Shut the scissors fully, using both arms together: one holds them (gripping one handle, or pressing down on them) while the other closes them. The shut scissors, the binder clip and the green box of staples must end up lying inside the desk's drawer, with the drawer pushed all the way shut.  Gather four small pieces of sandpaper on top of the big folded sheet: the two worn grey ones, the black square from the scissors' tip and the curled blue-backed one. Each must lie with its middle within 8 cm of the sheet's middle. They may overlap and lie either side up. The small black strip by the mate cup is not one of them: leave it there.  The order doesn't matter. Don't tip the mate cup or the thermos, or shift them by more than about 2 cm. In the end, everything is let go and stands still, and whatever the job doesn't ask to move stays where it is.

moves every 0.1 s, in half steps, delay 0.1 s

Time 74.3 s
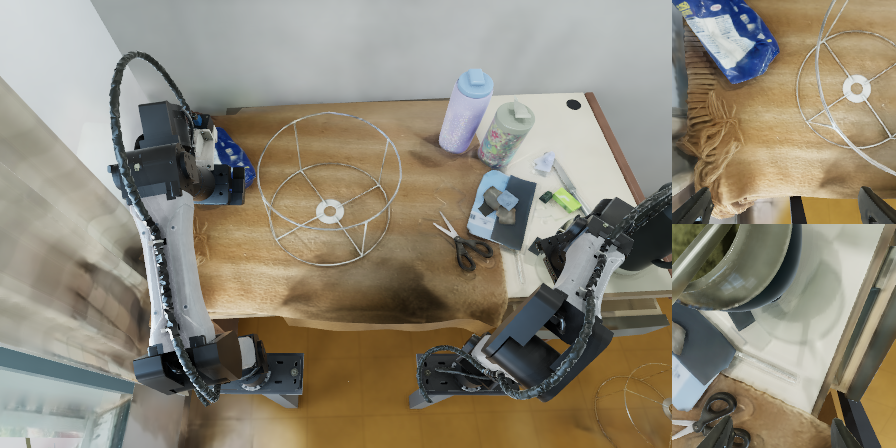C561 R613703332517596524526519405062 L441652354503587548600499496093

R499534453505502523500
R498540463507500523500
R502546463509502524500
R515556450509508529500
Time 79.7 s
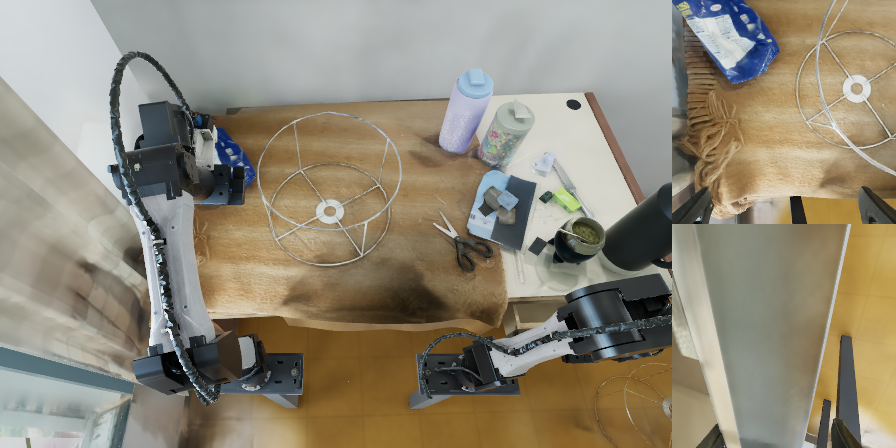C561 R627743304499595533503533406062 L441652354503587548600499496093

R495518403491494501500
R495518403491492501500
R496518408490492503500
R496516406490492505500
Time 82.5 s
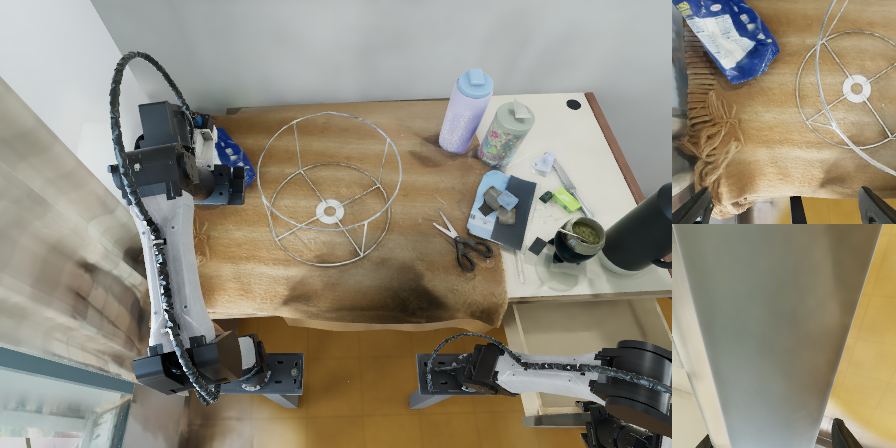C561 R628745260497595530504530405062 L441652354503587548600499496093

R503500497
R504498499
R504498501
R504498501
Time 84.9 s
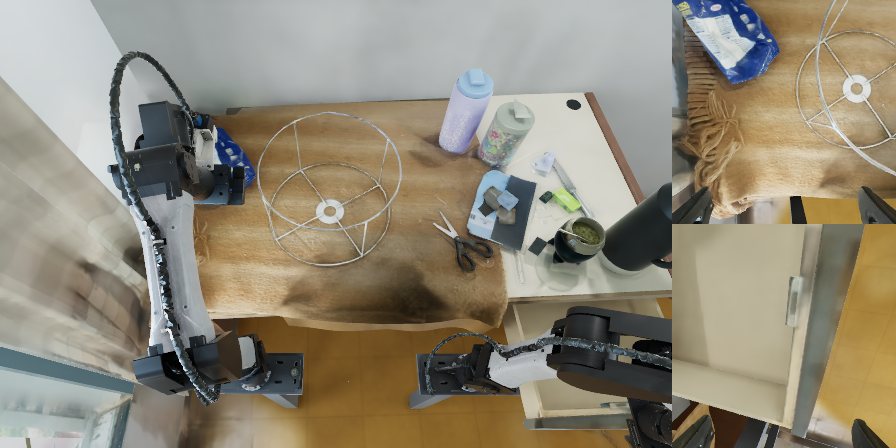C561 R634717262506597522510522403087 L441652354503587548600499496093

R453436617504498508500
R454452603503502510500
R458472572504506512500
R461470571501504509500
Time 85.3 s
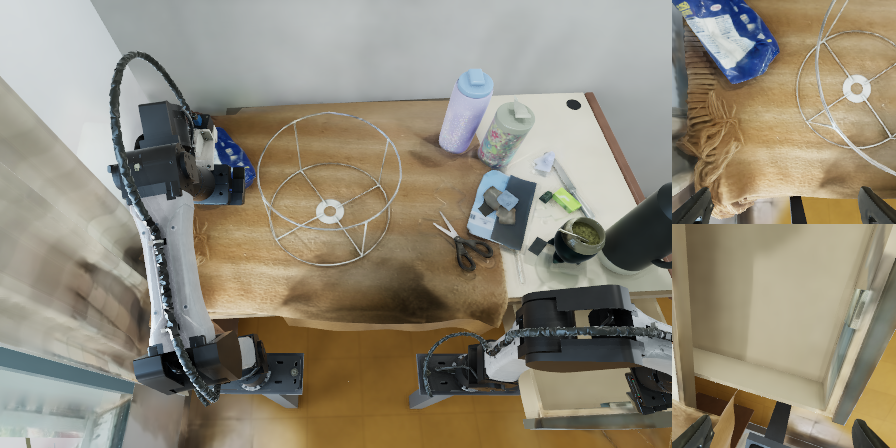C561 R632705280509597521518520404088 L441652354503587548600499496093

R464466574500504506500
R467458590499500504500
R470462568
R472464564499504504500
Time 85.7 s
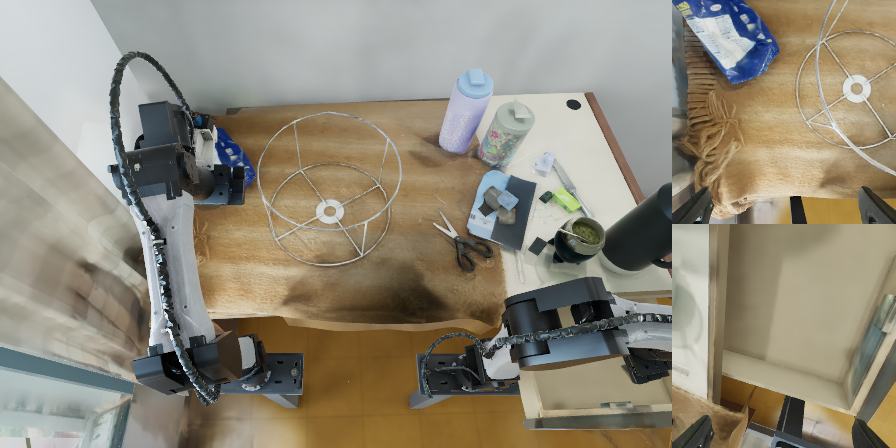C561 R631699293510597521521518404088 L441652354503587548600499496093

R468466567497504503500
R467462584496500501500
R468468563
R470468557496504501500
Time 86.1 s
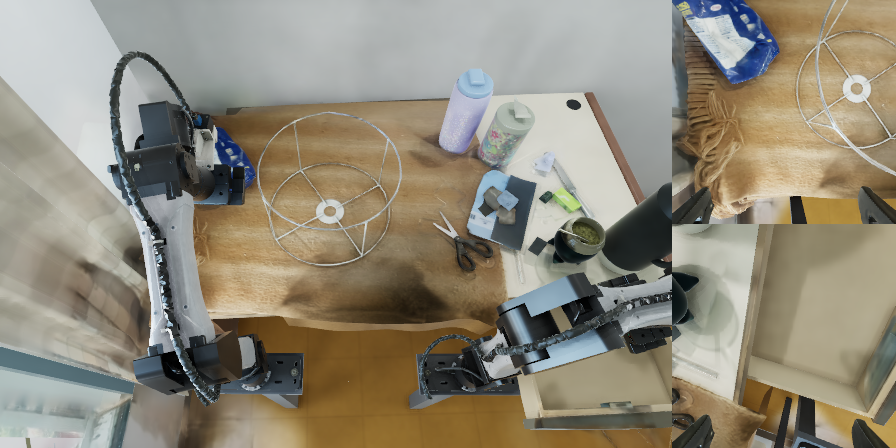C561 R631695303512597519524516404088 L441652354503587548600499496093

R471468560496504501500
R470464576494500498500
R472474556
R474482552493504502500
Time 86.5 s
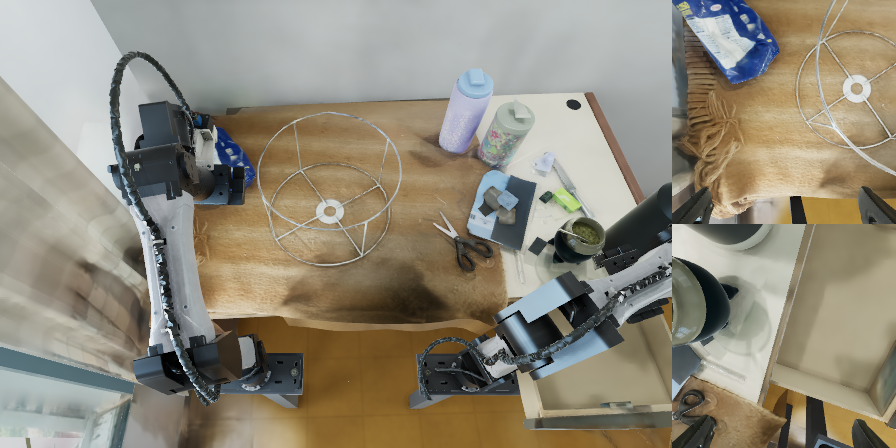C561 R630688317517597519529514405088 L441652354503587548600499496093

R472486556490504503500
R473480573489500501500
R475486555493502502500
R477488549492504499500
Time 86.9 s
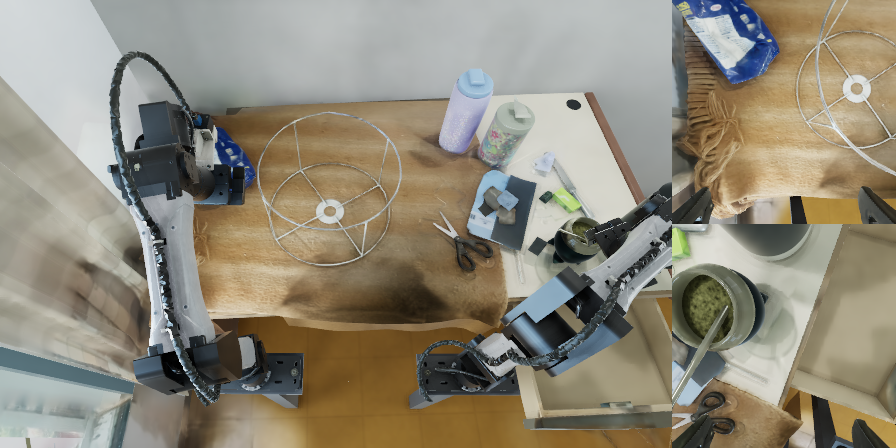C561 R628684328520596518532511406088 L441652354503587548600499496093

R476488551490504499500
R478482571489500496500
R479488554490500499500
R483496549490502499500
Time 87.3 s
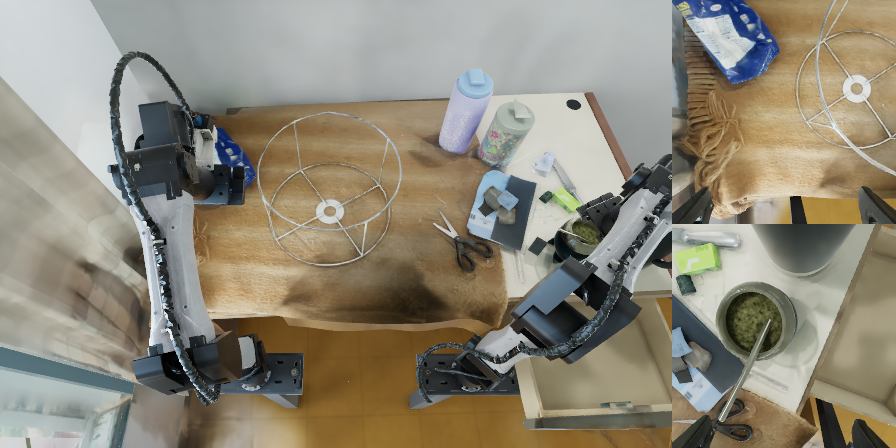C561 R628680340524596517534508406088 L441652354503587548600499496093

R487500550489502496500
R489498568487498494500
R488500553489498496500
R496508547489500496500
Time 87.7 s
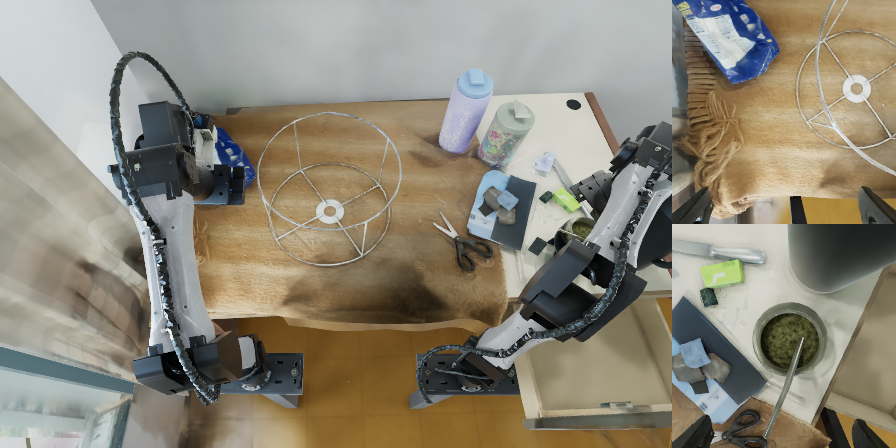C561 R629679351528595515537504407088 L441652354503587548600499496093

R502514549490502499500
R507516566491502497500
R500518551491500501500
R501526545491502501500
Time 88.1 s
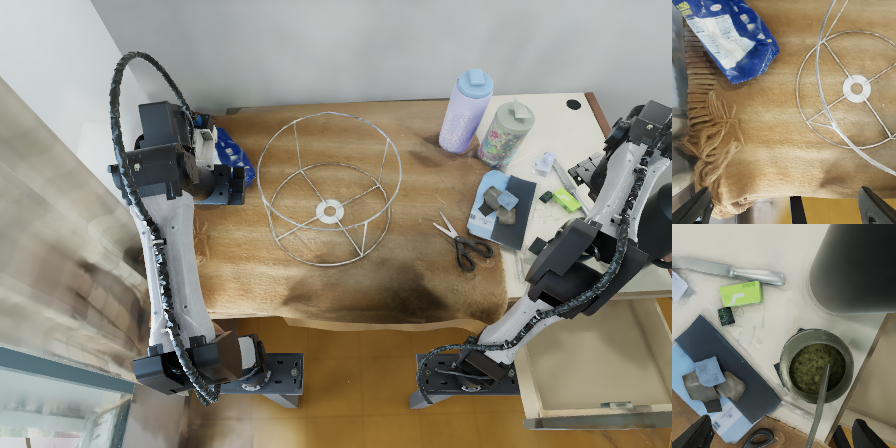C561 R632680362531594514538501407088 L441652354503587548600499496093

R510530544493502502500
R518536557493502502500
R508534543492502504500
R507540541492500504500
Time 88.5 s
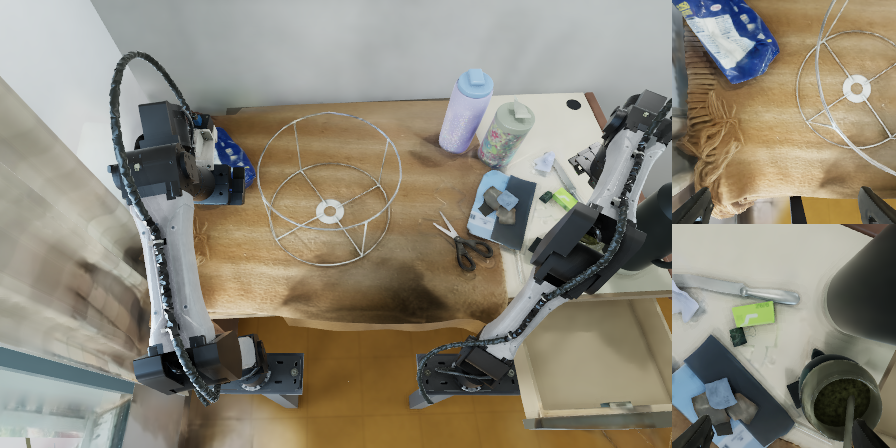C561 R638684371532594514538501407088 L441652354503587548600499496093

R510542539493500502500
R520546551
R512544540493500502500
R510552537492500504500
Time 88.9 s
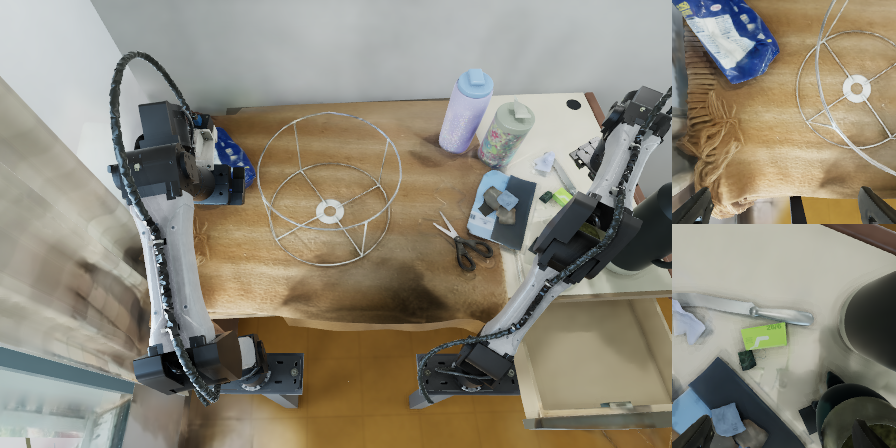C561 R643689379532594514537501407088 L441652354503587548600499496093

R509556535492500504500
R517562544
R507556530492500504500
R498568518492500504500
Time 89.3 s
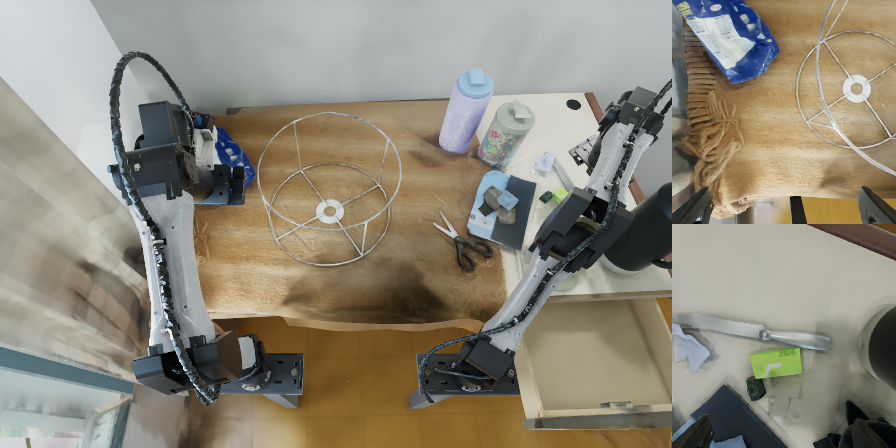C561 R649697387532594514537501407088 L441652354503587548600499496093

R491570508492500504500
R494572511
R495568513
R494552513
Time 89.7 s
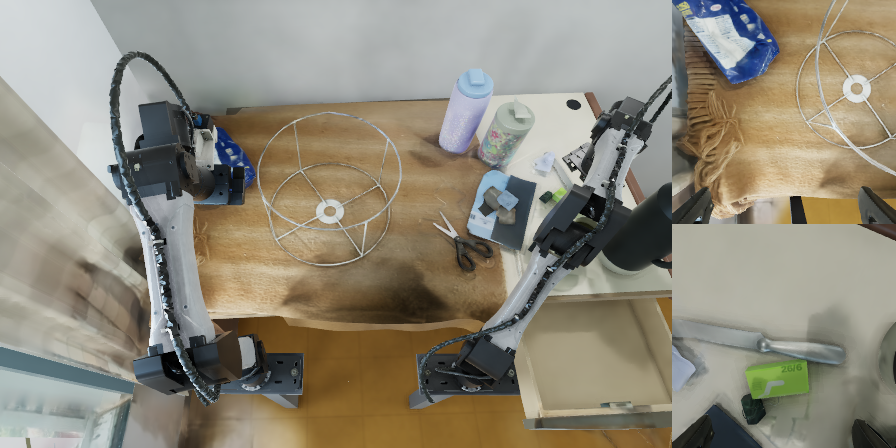C561 R650706388531594513537500407088 L441652354503587548600499496093

R490554505
R485552499495500502500
R484552497493500502500
R484542499495500502500
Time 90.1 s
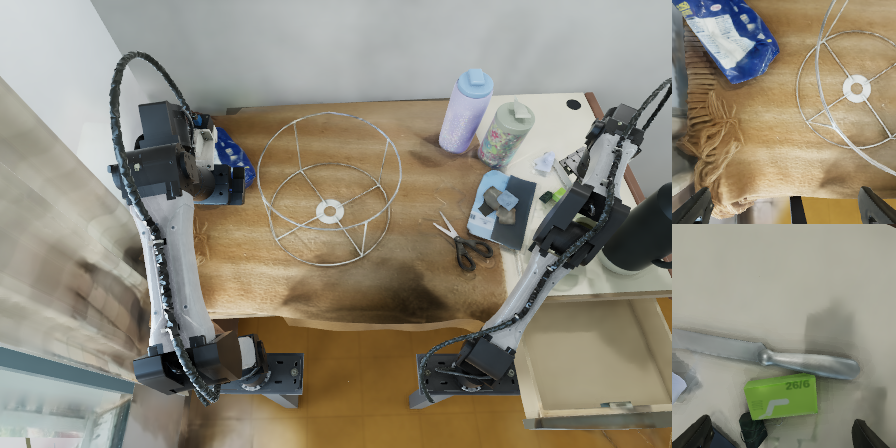C561 R651712390532594513537500407088 L441652354503587548600499496093

R487530500
R485530499
R482532496495500502500
R480532495495500502500
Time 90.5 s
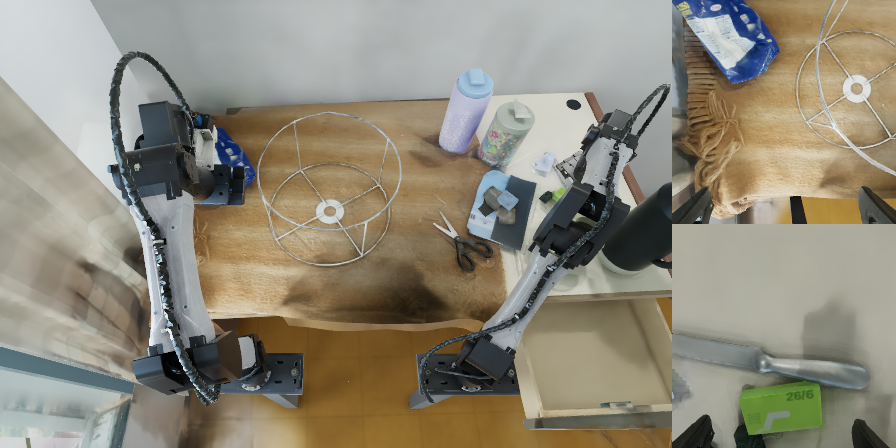C561 R651715390532594513537500407088 L441652354503587548600499496093

R480526495495500502500
R482518496495500502500
R482510496
R482510496495500502500
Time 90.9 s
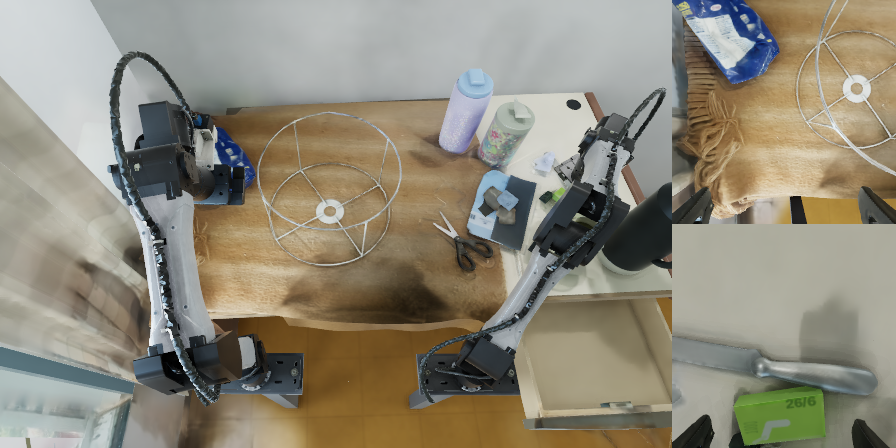C561 R651718390532594513537500407088 L441652354503587548600499496093

R481510493495500502500
R481510493495500502500
R483510494495500502500
R485502499
R489496501
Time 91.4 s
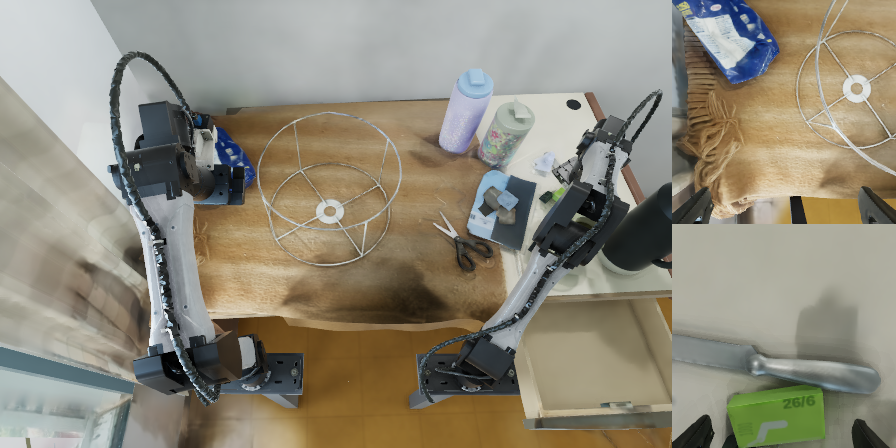C561 R650720389531594512537499407088 L441652354503587548600499496093

R492496499
R497496497
R501492496
R501492496
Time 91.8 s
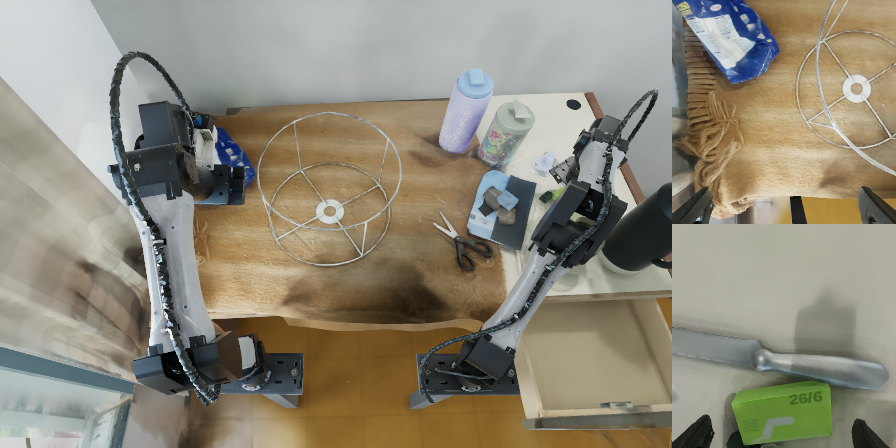C561 R649720390531594511537499407088 L441652354503587548600499496093

R501492498
R501492498
R502492501
R502492501
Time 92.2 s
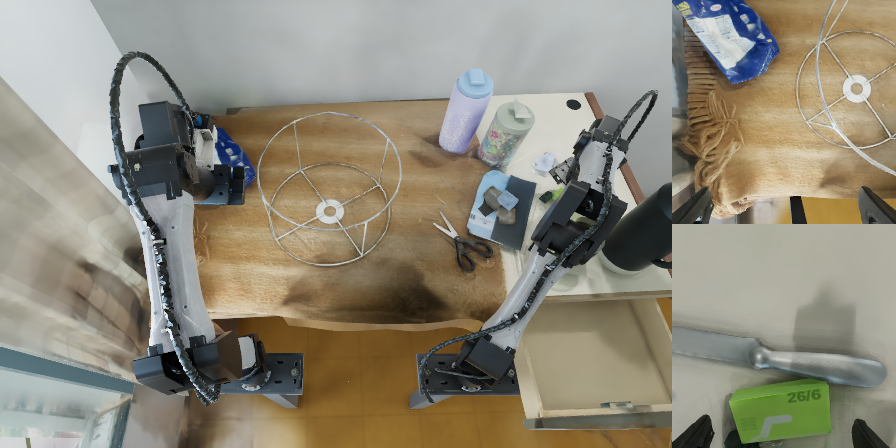C561 R649720389531595511537498407088 L441652354503587548600499496093

R502492501
R502492501
R502494501
R502496501
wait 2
